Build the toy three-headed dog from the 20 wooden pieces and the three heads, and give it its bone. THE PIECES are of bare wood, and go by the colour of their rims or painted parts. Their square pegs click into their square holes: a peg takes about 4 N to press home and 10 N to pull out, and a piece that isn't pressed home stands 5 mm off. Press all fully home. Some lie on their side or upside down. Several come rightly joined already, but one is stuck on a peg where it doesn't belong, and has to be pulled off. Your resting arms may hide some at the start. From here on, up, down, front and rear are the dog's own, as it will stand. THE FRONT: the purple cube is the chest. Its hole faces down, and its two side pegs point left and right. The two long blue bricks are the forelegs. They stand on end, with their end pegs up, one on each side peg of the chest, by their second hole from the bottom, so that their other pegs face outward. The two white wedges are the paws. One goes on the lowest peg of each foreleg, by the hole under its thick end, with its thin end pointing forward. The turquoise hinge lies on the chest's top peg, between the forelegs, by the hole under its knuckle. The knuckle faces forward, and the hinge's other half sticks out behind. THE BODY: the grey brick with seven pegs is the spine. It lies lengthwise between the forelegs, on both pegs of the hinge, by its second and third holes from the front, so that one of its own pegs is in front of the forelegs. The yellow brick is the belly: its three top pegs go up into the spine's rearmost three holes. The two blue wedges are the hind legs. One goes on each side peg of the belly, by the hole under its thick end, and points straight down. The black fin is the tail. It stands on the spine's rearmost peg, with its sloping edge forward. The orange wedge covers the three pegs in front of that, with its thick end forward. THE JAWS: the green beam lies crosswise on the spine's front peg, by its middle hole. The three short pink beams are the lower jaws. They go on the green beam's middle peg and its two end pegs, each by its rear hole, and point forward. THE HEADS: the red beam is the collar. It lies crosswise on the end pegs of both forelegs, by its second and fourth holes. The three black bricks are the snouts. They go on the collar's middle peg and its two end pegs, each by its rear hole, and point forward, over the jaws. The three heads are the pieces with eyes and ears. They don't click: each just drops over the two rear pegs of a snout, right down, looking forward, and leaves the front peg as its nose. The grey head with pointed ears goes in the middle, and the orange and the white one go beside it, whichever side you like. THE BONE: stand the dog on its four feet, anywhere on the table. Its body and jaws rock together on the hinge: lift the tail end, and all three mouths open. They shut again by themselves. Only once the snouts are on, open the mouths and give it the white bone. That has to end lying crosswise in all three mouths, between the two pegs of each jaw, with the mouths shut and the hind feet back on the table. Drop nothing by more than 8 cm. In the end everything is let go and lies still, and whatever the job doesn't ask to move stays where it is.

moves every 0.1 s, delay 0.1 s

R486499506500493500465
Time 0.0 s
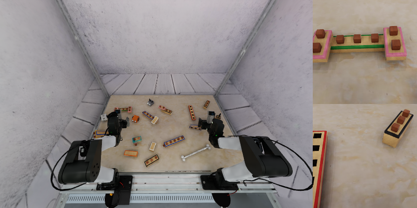C549 R597673360513540591599492489093 L430672361489544589599506509092

R471497512499485501465
R471496513499485501481
R463495517500481501500
R459498517499479501500
R466501513499482501500
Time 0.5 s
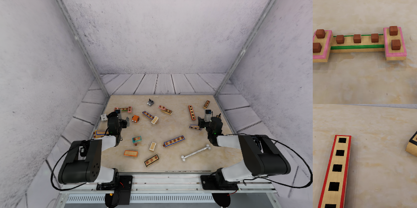C549 R588672365497540591600493506058 L430672361489544589599506509092

R463501514499481501500
R460501516499479501500
R466500514499482501500
R463501514499480501500
R460503513499479501500
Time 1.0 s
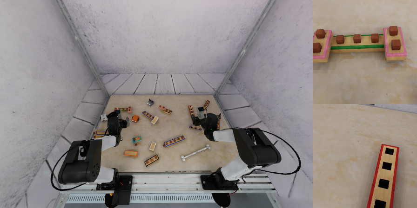C549 R577673370479541589597495526058 L430672361489544589599506509092

R466504512499482501500
R462505511499480501500
R460505512499478501500
R466504511499482501500
R462506510499480501500
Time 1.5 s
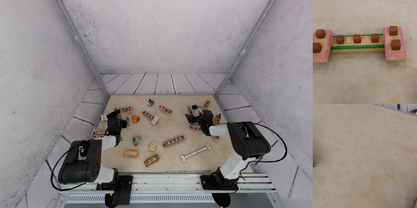C549 R565675376459541581589496546058 L430672361489544589599506509092

R460509510498478501500
R465508509498481501500
R463510508498480501500
R461511507498479501500
R466510507498482501500
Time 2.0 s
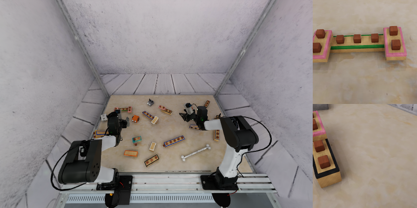C549 R553677381442541571576497564058 L430672361489544589599506509092

R465512506498481501500
R467512504497481501500
R468513506497481501500
R475511501497486501500
R479511498497488501500
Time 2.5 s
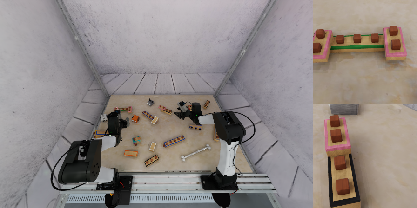C549 R541681387429540557562497579058 L430672361489544589599506509092

R481511497497489501500
R482510500497489501500
R483509499497490501500
R485509498497491501500
R486509498497492501500
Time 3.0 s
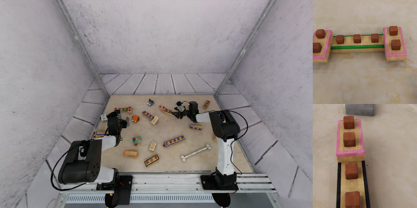C549 R536683388423540550553498584058 L430672361489544589599506509092

R486509498497492501500
R487509498497493501500
R488507497497493501500
R491506497498495501500
R493505496498496500500
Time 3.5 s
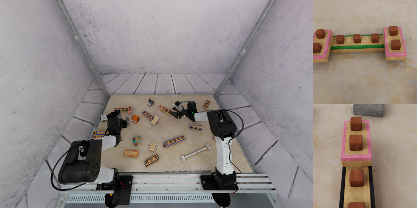C549 R533685389420540545548499588058 L430672361489544589599506509092

R494505496498497500500
R494504496497497500500
R494504496497497501500
R495504497498497501500
R498503498
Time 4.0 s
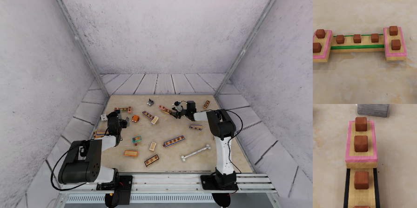C549 R532685388419540543547499588058 L430672361489544589599506509092

R499502499
hold
R500498501
hold
hold
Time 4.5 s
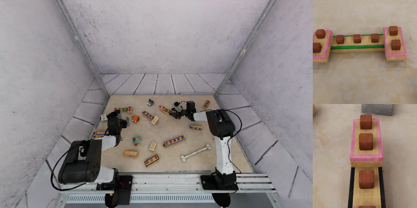C549 R531686388418540541545501589058 L430672361489544589599506509092

hold
R491503505
R484506509
R481508510
R483509509
R488507510499504499500
R492505512500504499500
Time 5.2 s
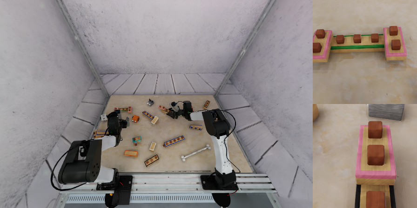C549 R525688389417540539542501591058 L430672361489544589599506509092

R495504510500504500500
R495504509500504500500
R495505508499504500500
R494504509500504499500
R494502509501504499500
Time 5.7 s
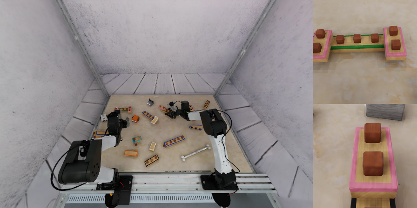C549 R521690392417540539543501590058 L430672361489544589599506509092

R495502508501503499500
R498503506500503500500
R500503506500503500500
R502502504500504500500
R502500505500503500500
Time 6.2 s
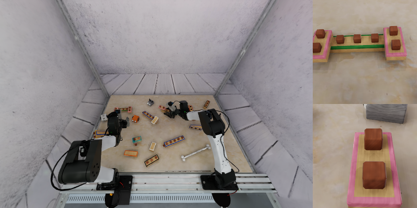C549 R520691393417540539543501590058 L430672361489544589599506509092

R502500505500503500500
R502500505501503500500
R502500504501503500500
R501500503
hold
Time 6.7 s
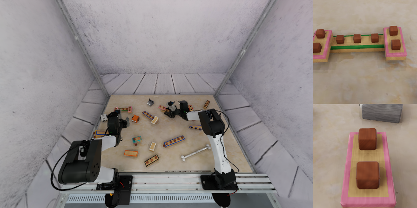C549 R520691394418540541545500589058 L430672361489544589599506509092

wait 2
R500502498
R500502498
R500502498
R500502498
R500502498
R500502498
R500502498499500499460 L500500500500500500465
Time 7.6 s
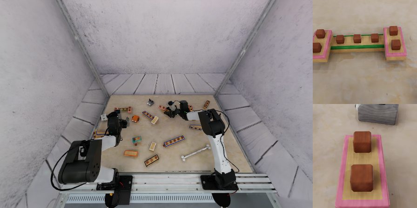C549 R520691394419540542546500589058 L430672361489544589599506509092

R500501499499500499460 L500500500500500500465
R500501499499500499461 L500500500500500500482
R500501499499500500470
R500501499499500500470
R500501499499500500470
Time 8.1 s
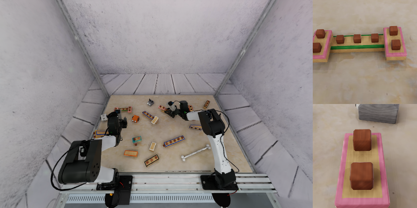C549 R520691394419540542546500589031 L430672361489544589599506509057

R499488498500499499490 L509491494502506505500
R499475498 L519483487505513509500
R495463490505495499490 L523478482507516512500
R491451482510492499490 L527477482508518513500
R489447482514491499490 L524482486506516512500
R485442479520488500490 L525483485506518513500
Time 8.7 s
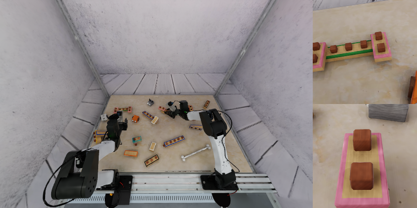C549 R519688390419543539543500590031 L435666356496538593599516498057

R483442476525485501490 L527482483507519515500
R487452481521487501490 L522488485505516512500
R485452480523486502490 L524490484505517512500
R484448478526485502490 L526492482504518514500
R481445471529482502490 L530490477505521516500
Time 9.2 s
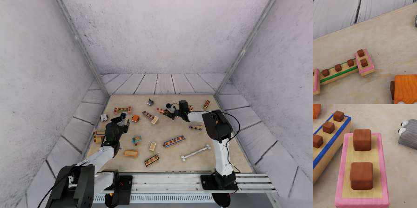C549 R515680380415540534530485594031 L442659351508529595594531483057

R478441469532480502490 L533488476506522517500
R478441468533480503490 L532491476506522517500
R480445467533480503490 L533496475505523517500
R481449467532480502490 L532498475504523518500
R480451467532480502490 L533498474504523518500
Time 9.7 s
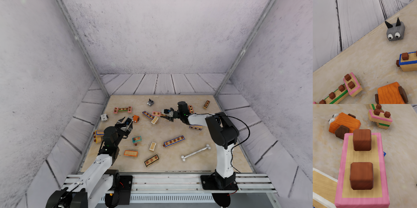C549 R507670367410535525509459591031 L452652343526522594580550467057

R481454466531481502490 L533499474505523518500
R482457463530481502490 L533501473504523518500
R483461463529481502490 L532503474504522518500
R483463464529481502490 L532503473504522518500
R489469474522486502490 L523504481503517513500
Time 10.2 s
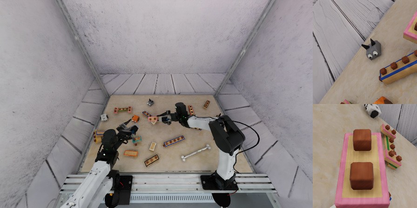C549 R499662354406531514489434574031 L463648335545521587557569455057

R490473476520487502490 L521502483503516512500
R492476477519488502490 L519499484504515511500
R492477476518487502490 L521496483505515510500
R494476481515490502490 L516494487504511507500
R497476488511493503490 L516494492504510506500
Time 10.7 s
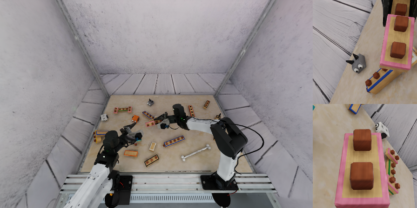C549 R495660345405531506478422558031 L469650329556525579538577449057

R500477494508496504490 L515496495503509505500
R501478496506497504490 L516495496504509505500
R501478496505497504490 L515495497504508504500
R501478496505497504490 L514494498504507504500
R501480497504497504490 L513491499505506503500
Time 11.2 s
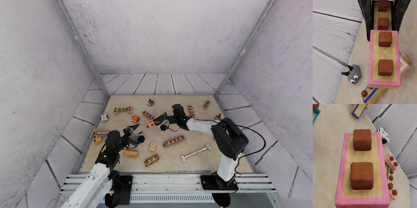C549 R494658344405531504476419553031 L474651327561527574529580448057

R501487498502498503490 L512489500506506503500
R500495500 L509488501505505502500
L506488502505503501500
R500499502 L505488501505502500500
R500500502 L504489500504502500500
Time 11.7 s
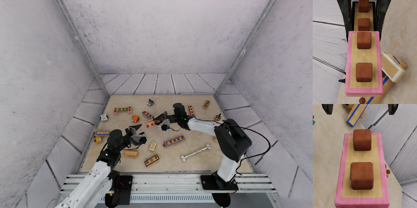C549 R494654342404528502477417550031 L477651327564528572523582447057

R499500502 L503489500504502500500
L502490501503501500500
L502492501
L502494500
L502497500
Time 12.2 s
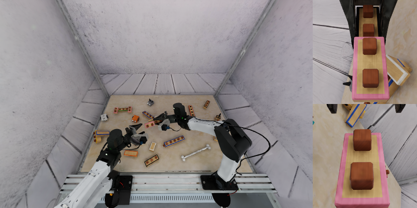C549 R494654342404527502477416550031 L477649327564526572523583449057

L501499500
hold
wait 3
L504501501
L508502502500498501500
L512503508
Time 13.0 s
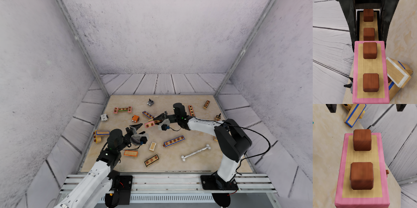C549 R494654342404527502477416550031 L479649327565526571522583449057

L511504515
L505502516500496499500
L504498515501496498500
R500502501 L505494512502497497500
L507494512503498497500
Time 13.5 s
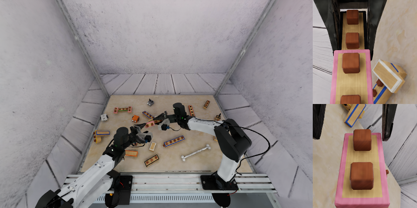C549 R494654342404527502477416550031 L483653330564530571519583447057

L504496509502498497500
L503497508501498497500
L503496508501498497500
L505498509
L505499509
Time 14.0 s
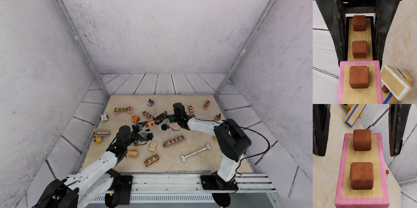C549 R494654343404527502477416550031 L485653333564529571520583449057

L504498507
L502497505
L500497503
L499498503
L499499502
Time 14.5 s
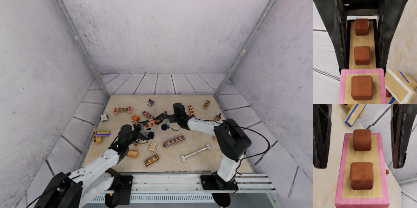C549 R494654343404527502477416550031 L487653335564528572521584449057

hold
hold
hold
hold
hold
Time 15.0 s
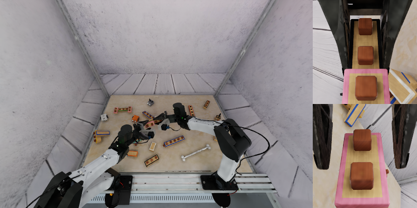C549 R494654343404527502478416550031 L487653336563527572523583449057

L500501500500500500460
L500500500500500501460
L500501500500500501462
L500501500500500501470
L500501500500500501470
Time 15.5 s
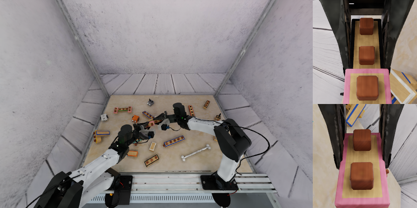C549 R494654343404527502477416550031 L487653336563527573523583449031

L500501500500501501470
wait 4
R506509511500506497490 L508490495503505498490
R512518522499511494490 L516478490507510495490
R513521524499512494490 L517475489508511494490
R517528531498516491490 L522466484510515492490
R521534536498519490490 L527460481512518491490
R523537540498521488490 L530455479514519490490
R526540544498524487490 L532449476516521488490
R529542547498526486490 L534445474517523488490
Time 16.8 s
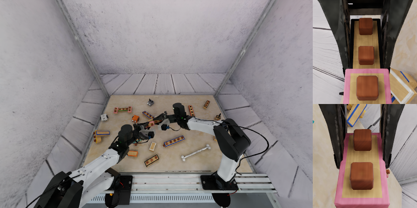C549 R494654343404527502477417550031 L487653336563528572522583449031

R531545549497527485490 L536442472518524487490
R531545549497527485490 L536443472518524487490
R531544549497527485490 L536443472518524487490
R532546550497528485490 L537441471518525487490
R523530529498517490490 L521456480514516490490
R513519515499511493490 L514467484511512492490
R509514507499507495490 L509476487508509494490
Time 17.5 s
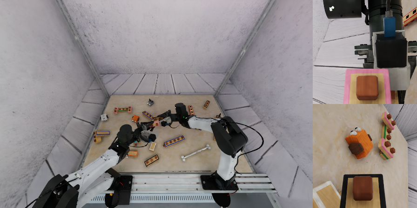C549 R502665357411539524480420557031 L496641330578513561521587455031

R508513505499505496490 L507482489506507496490
R507513503498504496490 L506484490505506496490
R505512501498503497490 L505486492505504497490
R504510499498502498490 L504487494504503497490
R503508499 L502489495504502497490
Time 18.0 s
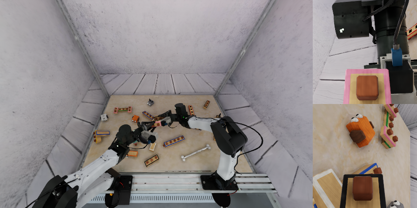C549 R503667359414542528480421558031 L498638328582509557520588457031

R503508498 L501489496503502497490
R502507498 L501490496503502497490
R502507498 L501491496503502498490
R502506498 L501492497502501498490
R502504498 L500495498
